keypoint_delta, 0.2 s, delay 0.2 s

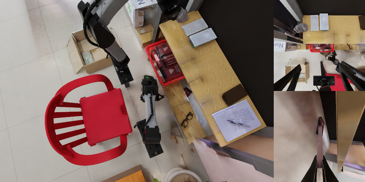R 231 1131 180, 91 40 9, 41 -90 -16, 12. L 143 467 462, 44 88 17, 38 -1 -93, 93. Camera 1232, 0 98 20, 100 0 0

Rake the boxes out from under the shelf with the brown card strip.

R522521508518467466503488480 L500500500
